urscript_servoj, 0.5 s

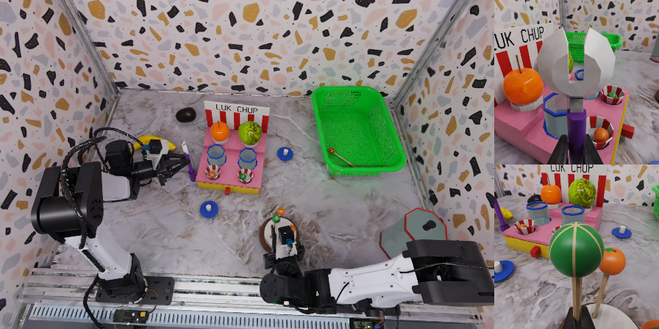R joints 92 78 19 16 72 42, 150 -64 108, 94 26 -21, 27 -96 0, 4. L joints 10 103 33 45 77 25, 348 203 124, 38 -92 -8, -92 -38 0, 12. Camera -102 14 843, 53 0 -85, 4 -100 2
servoj([1.6088, 1.3548, 0.3254, 0.2778, 1.2519, 0.7356]) # right
rq_move(244) # right
servoj([0.1764, 1.7968, 0.5822, 0.7868, 1.3481, 0.4297]) # left
rq_move(224) # left

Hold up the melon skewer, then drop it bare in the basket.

servoj([1.6070, 1.3526, 0.3375, 0.2730, 1.2630, 0.7276]) # right
rq_move(255) # right
rq_move(242) # left
